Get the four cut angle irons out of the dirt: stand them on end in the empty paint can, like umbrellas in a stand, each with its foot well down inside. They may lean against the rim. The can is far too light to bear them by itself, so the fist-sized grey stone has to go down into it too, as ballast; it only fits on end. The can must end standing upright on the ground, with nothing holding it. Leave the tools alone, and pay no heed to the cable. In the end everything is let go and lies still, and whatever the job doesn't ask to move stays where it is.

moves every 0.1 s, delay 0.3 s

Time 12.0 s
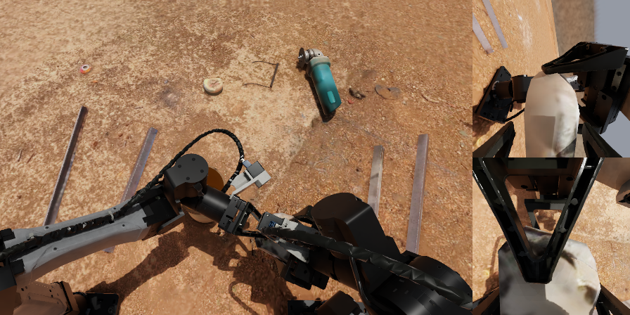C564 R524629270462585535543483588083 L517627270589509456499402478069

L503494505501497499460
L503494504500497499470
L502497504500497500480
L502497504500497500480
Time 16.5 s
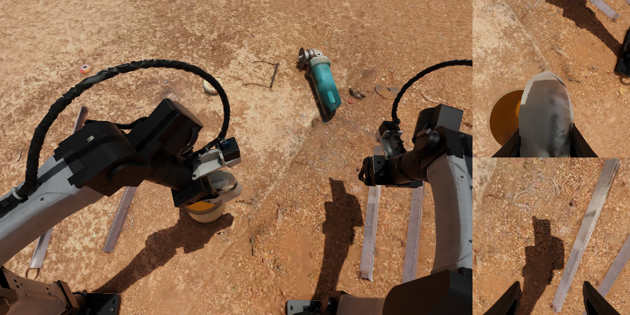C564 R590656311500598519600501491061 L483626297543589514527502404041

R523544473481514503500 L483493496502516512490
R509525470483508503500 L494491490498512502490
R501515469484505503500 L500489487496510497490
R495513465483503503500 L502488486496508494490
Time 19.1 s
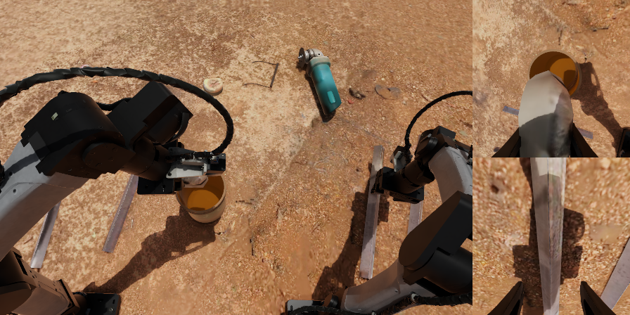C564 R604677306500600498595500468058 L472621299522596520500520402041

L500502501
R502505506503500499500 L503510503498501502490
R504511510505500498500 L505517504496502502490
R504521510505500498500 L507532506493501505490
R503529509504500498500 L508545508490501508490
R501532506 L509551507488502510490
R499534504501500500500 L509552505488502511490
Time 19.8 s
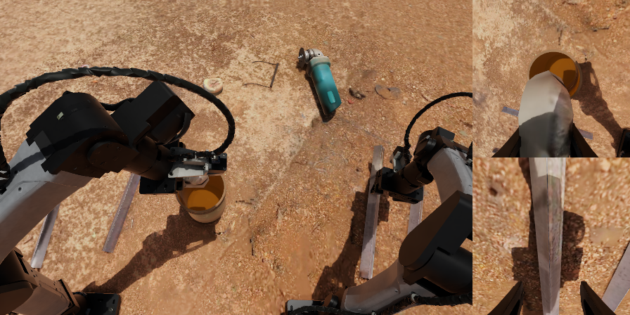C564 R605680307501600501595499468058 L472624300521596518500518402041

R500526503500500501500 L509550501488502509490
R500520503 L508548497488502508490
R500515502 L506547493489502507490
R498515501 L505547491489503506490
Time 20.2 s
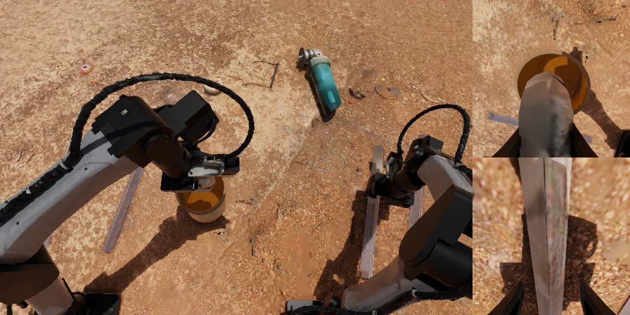C564 R604688307501600501595499467058 L476639303512599509499509400041

R498516500500500501500 L501548488489503505490
R497516499 L499547486489503505490
R498516499499500501460 L495540483489502505490
R498516499499499501460 L491532482489502506490
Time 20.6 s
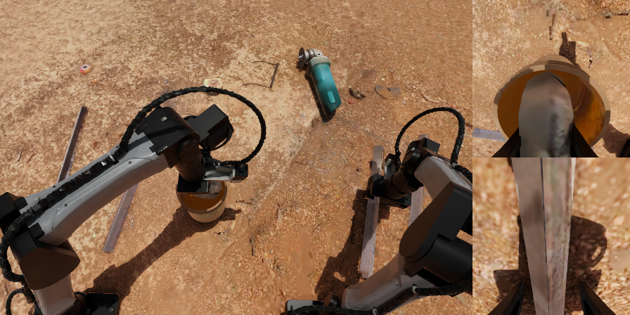C564 R604690307501600501595499467058 L478653305507600502499502400041

R497516497498499502474 L491518483491502505490
R496516495496499502479 L491509484492502504490
R497509496497499501479 L491504485493502504490
R498501497498499501479 L491503485492502505490
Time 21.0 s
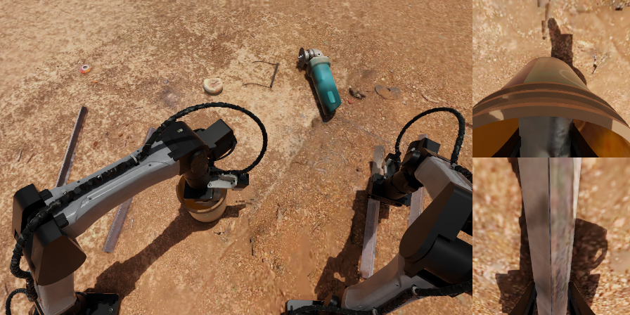C564 R604690308501600502594500467033 L479666304505600497499497400041

R498502497 L490503484492502505490
R498502497 L490503484492502505490
R499502499 L490502485493502505490
R499502498 L491502487493502505490
R499502498 L492502489495501504490
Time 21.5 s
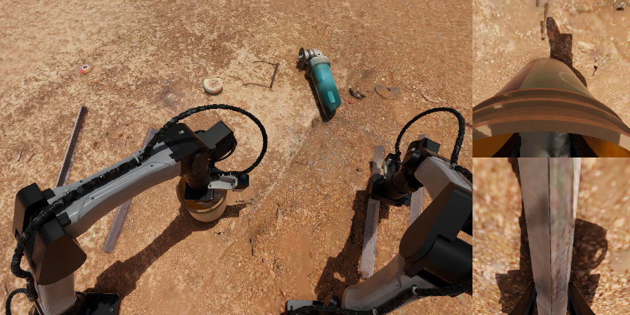C564 R604690308501600502595500467033 L479666304506600496498496400041

R499502499 L494501493497501503490
R498502499 L497499496
R499502498 L498498498
R499502498 L498498499
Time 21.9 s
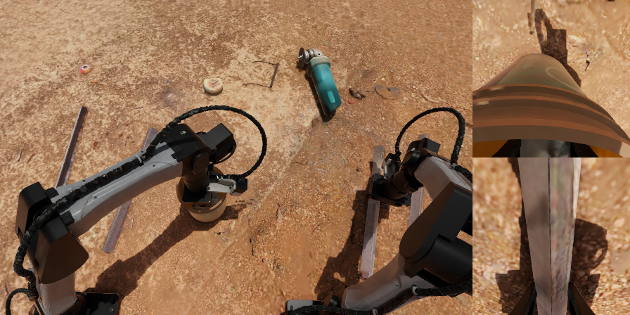C564 R604690308501600502595500467033 L477667301502600491497491400041

R499502498 L499498500
R499502498
R499502499
R499502498
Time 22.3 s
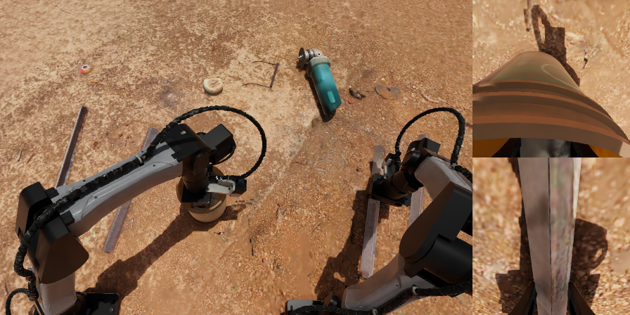C564 R604690308501600502595500467033 L477667300502600490497490401041

R499502499
R499502499
R499502499
R499502499
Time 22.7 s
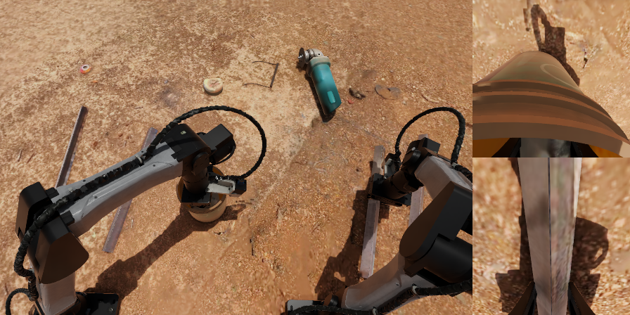C564 R604690308500600501595500467033 L477667300502599490497490401041

R496494495497500501490 L500501500
R493487491496500503490 L501503501
R487471493497500505490 L500508500
R482456495500500506490 L499512499499499499490
R467441505507499507490 L498513498
R454428515516497507490 L498510497499500500490
R443416526526495506490 L499510496
R438412530532494506490 L499510497
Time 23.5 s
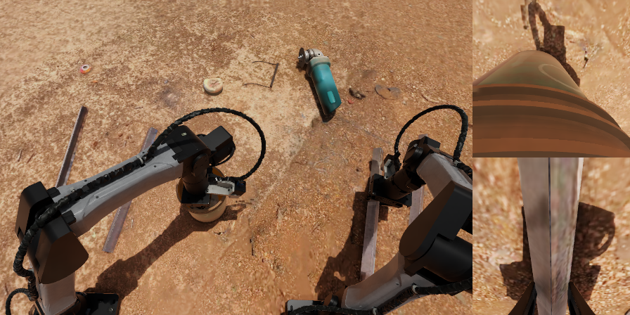C564 R601688305495600496595503468033 L476668300501599490497490401041

R437416528534493506490 L496508496497500502514
R437420526534491506490 L494506494496500503500
R438420526537490505490 L493495494496500503506
R440416528540489504490 L492485494496500504495
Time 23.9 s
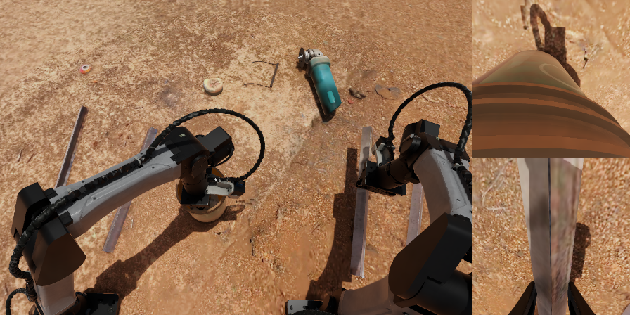C564 R583665312489598517597514480033 L476668300502600490497490401042

R441409529544487504490 L496471499500500500500
R442403532547486504490 L499464502503499496500
R442399530549485506490 L495459506508495491500
R441395526551484507490 L490457508511491487500
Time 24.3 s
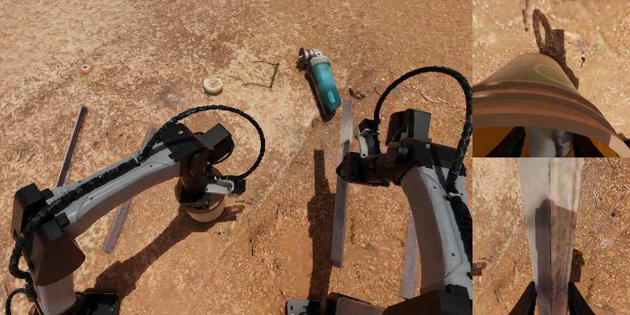C564 R566650314483592536598520496033 L476664300503599490497490401048

R440391521552484509490 L466468514507479492500
R439385516553483511490 L448482520501468496500
R438379510554481513490 L437506531496457501500
R437374504555480515490 L433524536493450504500
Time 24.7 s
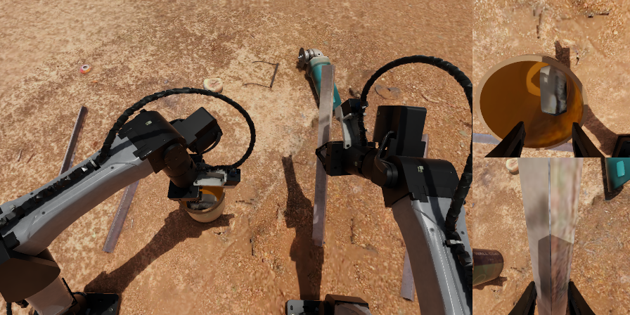C564 R548631319472575560596521519033 L474647300514599500500500400048

R434372496555478517490 L437541537493448506504
R432370487556476520490 L442550540495447506500
R429374479554474523490 L445559541497446507505
R428378472553471525490 L446564543498446507500
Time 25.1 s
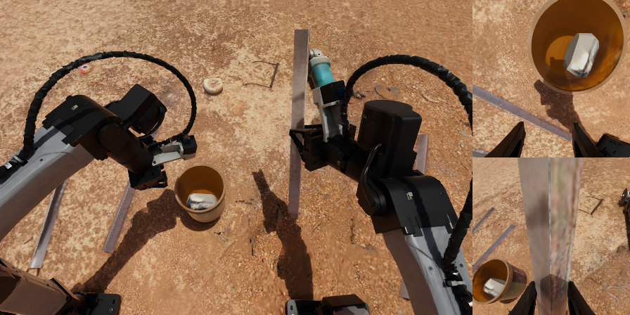C564 R529612321453550573588519543033 L453643307516599505541498409049

R425397469546470525490 L447569540497447508500
R424416469539469525490 L447575536495449508500
R439444475528475520490 L456570524493461508500
R456461481520481515490 L464559513493473508500
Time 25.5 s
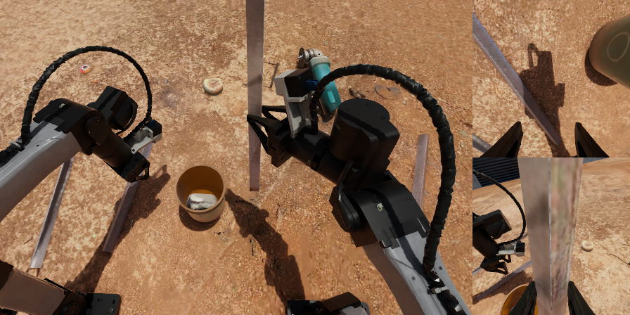C564 R501593319426517565567514573033 L433658317509599505585495448054

R481455484518490514490 L478540507495485506500
R496442484520495514490 L487528504497492505500
R503433483522497515490 L491524502497495505500
R504431482522497514490 L492524501497496505500
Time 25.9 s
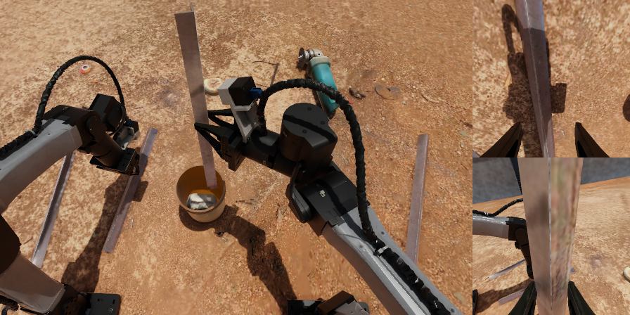C564 R482599317413512548549517585033 L422671321504600501597496478054

R505434482521497514490 L492524500497497505500
R505435482521497513490 L492524500496497505500
R505437483520498513490 L492521499496498505500
R505442485519499512490 L494514500498499504500
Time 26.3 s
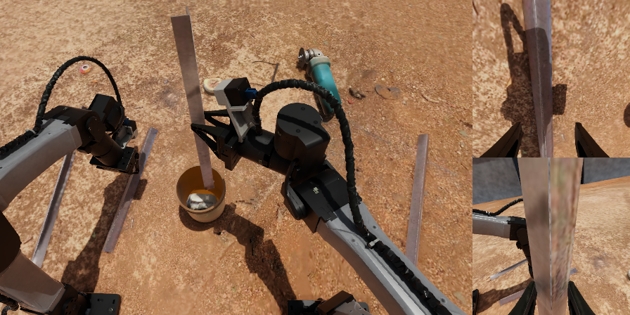C564 R482599317413510548549517586033 L422672322504600502598496480054

R504453490517499510490 L496505500
R502466496513500507490 L498500501
R501479501509501504490
R501487503505501503490
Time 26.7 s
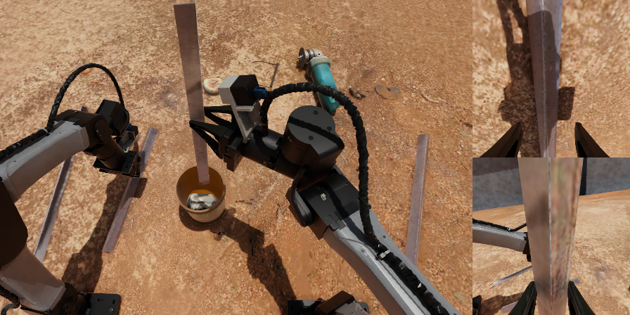C564 R483589313411500546546513588033 L420678322500600498598499482054

R500494503503501502490
R500499503
R500503504
R499505504
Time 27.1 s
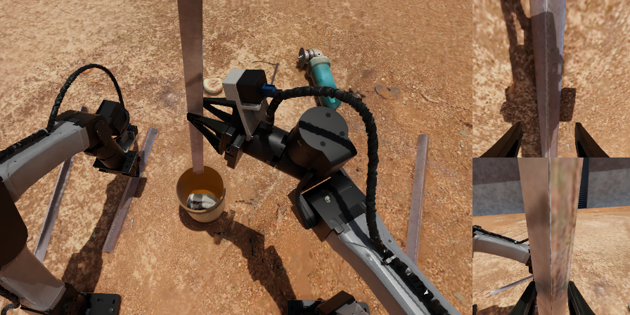C564 R483582312411491545545507589033 L420678322499600499598500482054

R499506504
R499506503
R500504502
R500503501
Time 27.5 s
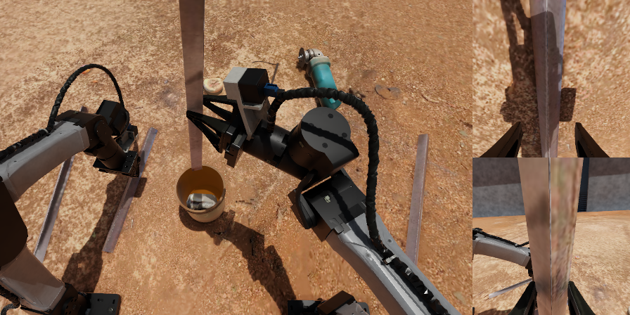C564 R483581312411489545545506589033 L420678322499600499598500482054

R500503501
R500503501
R500503501
R501504501501501501490 L502504505502500498500
R502506500504501502490 L503510511505500497500
R502520500505501503490 L503520513506500497500
R503533500505501503490 L503527514506500497500
R503542499503500502490 L503531510504501497500
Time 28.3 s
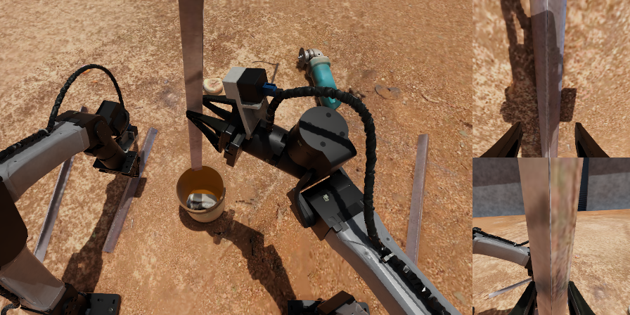C564 R483582312411489545545506589033 L419678322499600499598500482054

R503541499503500502490 L503533507501501498500
R504537498505500503490 L503530504
R504537497505500503490 L504525503
R506537496505499503490 L504520503500501499500
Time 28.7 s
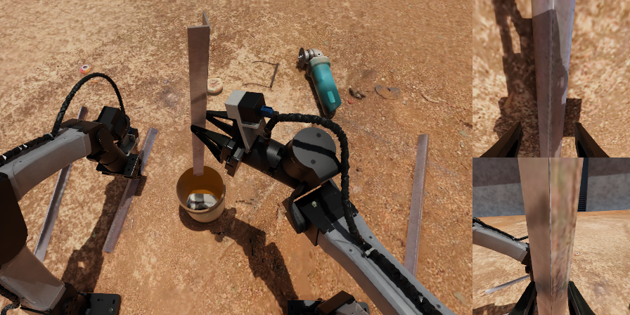C564 R483594313412489545545506589033 L419685323500600503598500483054

R508536496505499503490 L504518503
R510536495505499503490 L504517501498501499500
R511536493505499503490 L503518499
R510537492504499502490 L503518499498501499460
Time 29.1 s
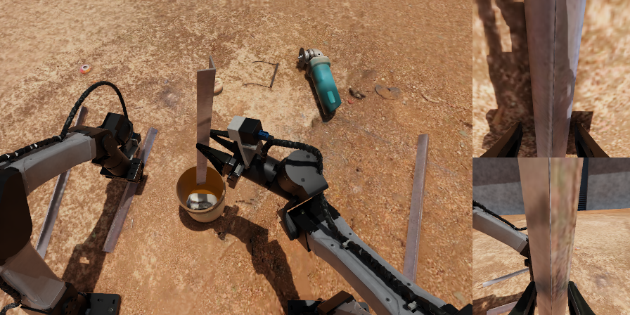C564 R483608312412488545545506589033 L419690323500600502598500483054

R510538491503499502490 L503518499498501499460
R509534493501500501490 L503516497496501499477
R508530495498500499490 L502516496496501500480
R506516496 L502509496496501500480
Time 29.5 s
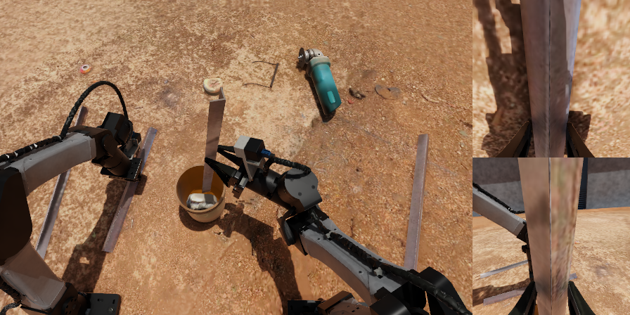C564 R486623312412488545545507589033 L419690324501600503599500483035

R505505496 L503502499497501499480
R504503496 L503502499
R504505496 L503502499
R504506496 L503502499
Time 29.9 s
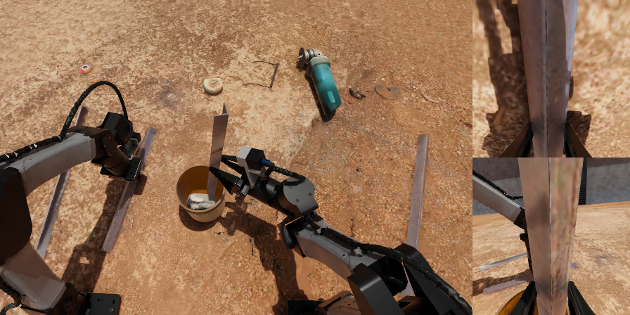C564 R487631312412490546545509589033 L419690324501600503599500483033

R504506496 L503502499
R503506497 L503502499
R502504498 L503502499
R501502499 L503502499
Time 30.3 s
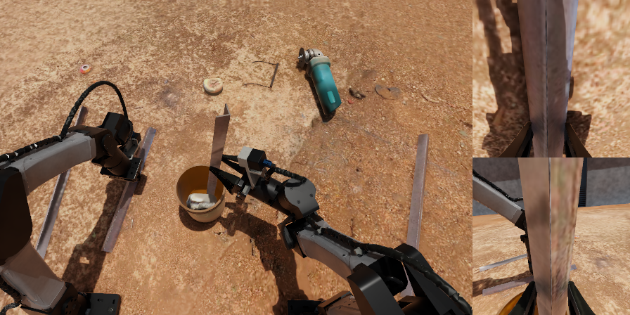C564 R487631311412489546545508589033 L419690324500600502599500483033

L503502499
L503502499
L503502499
L503502499
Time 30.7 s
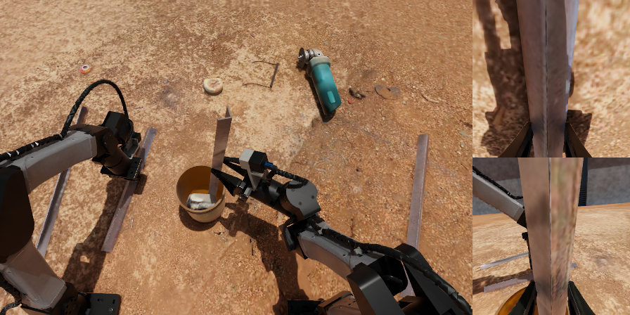C564 R488632311412489545545508589033 L419690324500600501599500483033

L502502499
L502502500
L501502500
L501502500
L501502500
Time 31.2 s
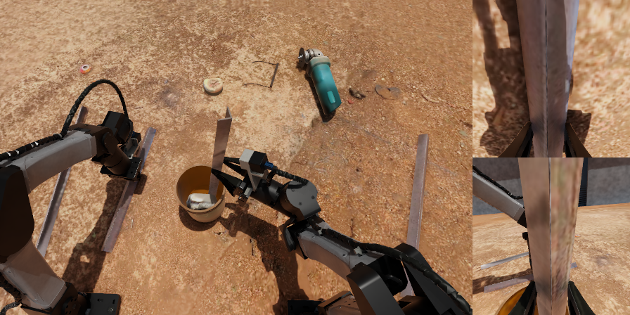C564 R488632310412489545545508589033 L419690324501600501599499483033

L501502500
L501502500
L501502500
L501502500
L501502500
hold
R501500499502500501490 L500495495498500500490
R502498497504500503490 L499488490496500501490
R505505497504500503490 L502470490497499500490
R507511497503500502490 L505453489498497499490
R506518499499501500490 L516432493507497497490
R505525501496501498490 L526414499517498494490
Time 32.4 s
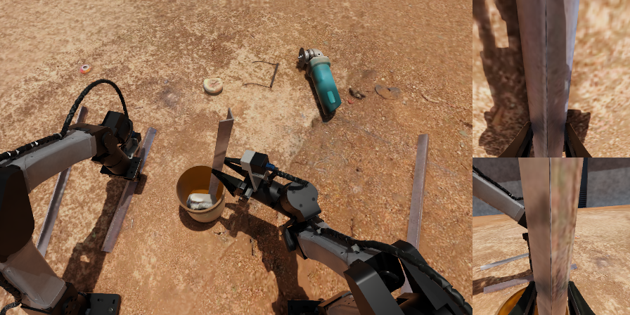C564 R489632310412486545544507589033 L419689323503600499598497482033

R503525503495502496490 L535396507529502490490
R502525504494502495490 L540387514536505486490
R502525504493502494514 L539386519541509485490
R503524503493502494508 L538388521543511485490
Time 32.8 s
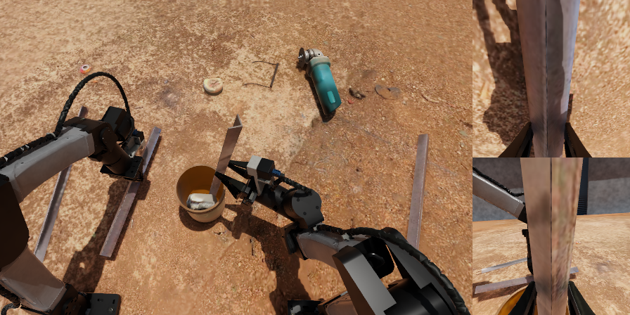C564 R490632309412481544543506590033 L426678320508600500597492479033

R513527498491504493514 L537387521546514486490
R521528491489504493505 L537382523549515485490
R533538492484507490500 L536374521552516484490
R540544496480508488500 L535366520555515483490
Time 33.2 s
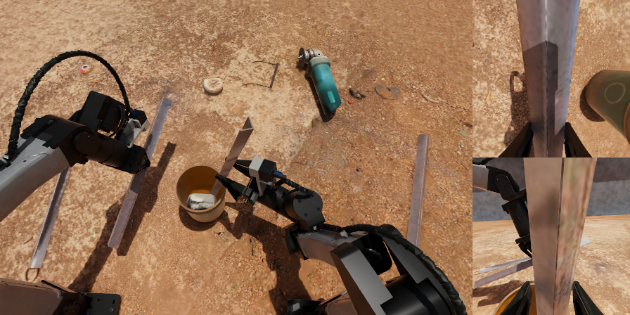C564 R491633309413481545544505589044 L439653321523594526592488463033

R547561508471511485500 L534358514557513481490
R551576517463513482500 L533352509558512479490
R554579521459515483500 L533347500556509474490
R556577521458515484500 L533343494555507469490
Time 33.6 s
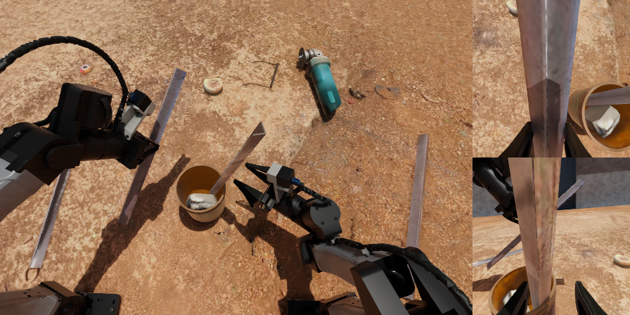C564 R506639309418491557556509582048 L453628324543575551579496439033

R556565519460515485500 L538354484545505463490
R556558514461514486500 L542365476536504457490
R557552507461514487500 L537395474524502462490
R559549501461514487500 L527422476515500468490
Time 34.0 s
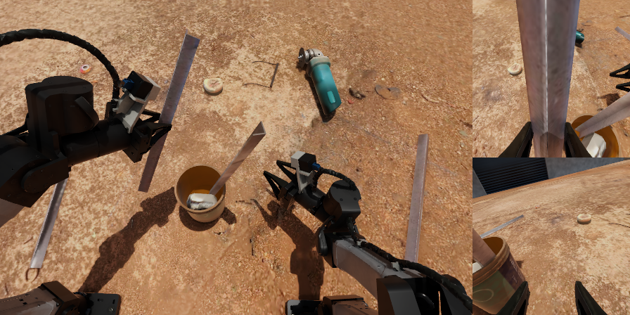C564 R524653319432517571573520565048 L465609324559551563570507429033

R560547494459513488500 L506437487511496475490
R560546487457512488500 L492442496511493479490
R561541477455511489505 L486438502513491480490
R561535470454510489505 L485435503514491481490
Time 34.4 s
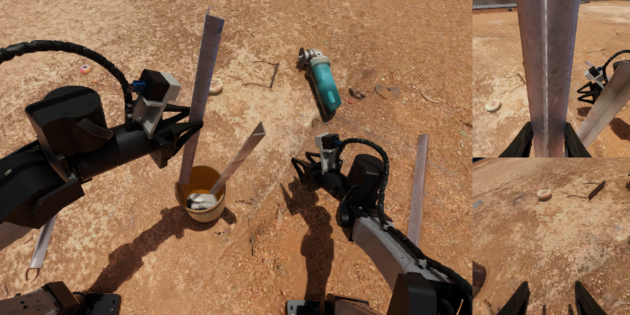C564 R545659329451543576587522543048 L482597316575531559561501421033

R562530460453509491500 L484435503514491482490
R561526453452508492500 L484435502514491482490
R561523445452508494500 L485437501514493483490
R559520441452508496500 L487441499514495485490
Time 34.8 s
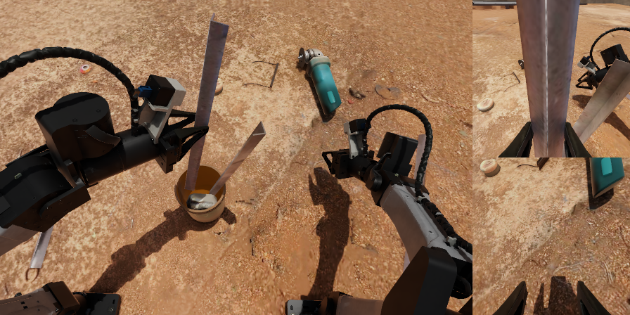C564 R570663334473569567596518521052 L484598315575531558562498421033

R557519437455510498500 L491450499512497487490
R555519436457511500500 L496465501509498491490
R552522434460513503500 L500479503506499494490
R551524435464515504500 L501491504503499498490
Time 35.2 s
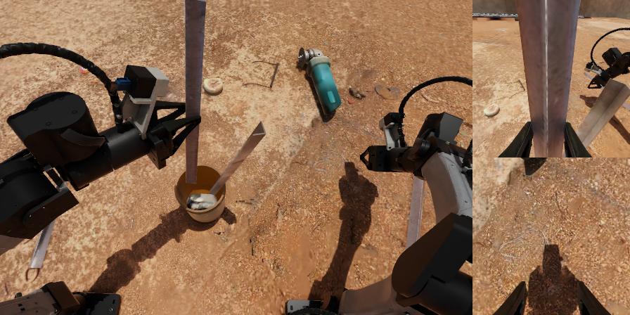C564 R598665329492589544600509500052 L481589315574521564566497425033

R546528435468518506500 L501498503
R541531437472520507500 L502501502
R525528447478516508500 L502504502
R511523457484512510500 L502505502
